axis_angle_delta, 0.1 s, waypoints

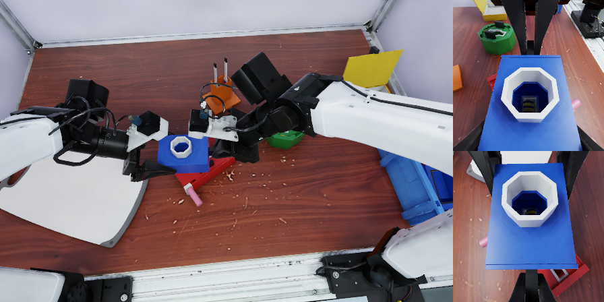R 258 5 115, 2 63 -78, 100 -6 -2, 10. L 264 106 110, -3 -86 -50, -100 3 1, 77. Camera 10 11 617, 44 -5 -90, -9 -100 0

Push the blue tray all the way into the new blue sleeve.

right position: -0.1 0.4 -0.1; rotation: 0.14 -0.94 0.30 0.9; gripper: 0.0
left position: -0.1 -0.1 0.0; rotation: -0.30 0.92 -0.26 0.6; gripper: 9.4
